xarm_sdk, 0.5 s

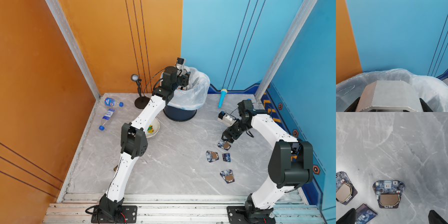R 364 -260 98, 23 24 -94, 71 -70 0, 84. L 637 -24 305, 88 -46 -12, -46 -89 0, 62. Camera -123 51 882, 63 1 -77, 1 -100 -1
right.set_servo_cartesian([364.4, -260.5, 98.1, -179.9, -19.3, 45.2])
right.set_gripper_position(763)
left.set_servo_cartesian([637.3, -24.0, 304.6, 178.5, -82.9, -25.8])
left.set_gripper_position(565)

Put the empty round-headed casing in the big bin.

right.set_servo_cartesian([364.4, -260.4, 98.0, -179.8, -19.3, 45.2])
right.set_gripper_position(762)
left.set_servo_cartesian([637.9, -18.4, 340.1, 177.9, -89.4, -24.6])
left.set_gripper_position(188)
